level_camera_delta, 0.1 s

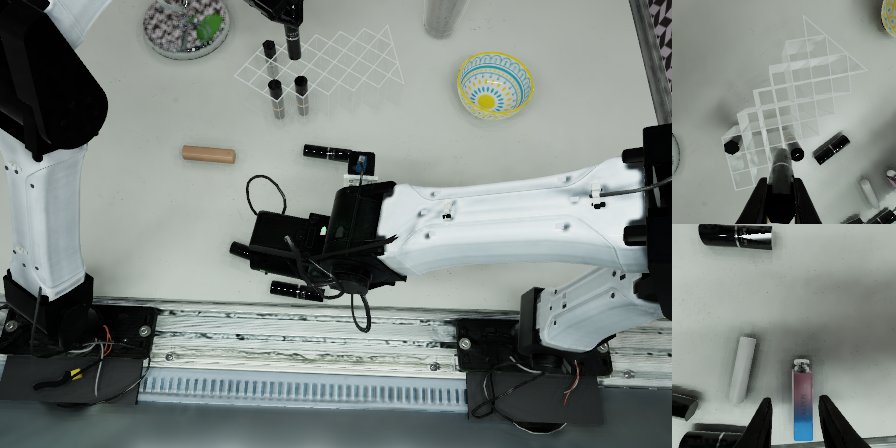R 33 634 234, 6 89 45, 100 -4 -7, 36. L -57 525 515, 29 95 14, 71 -11 -70, 19. Camera 699, 1 92 38, 100 -1 0

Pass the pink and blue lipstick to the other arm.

R504507499488502504501 L498505531511495502487
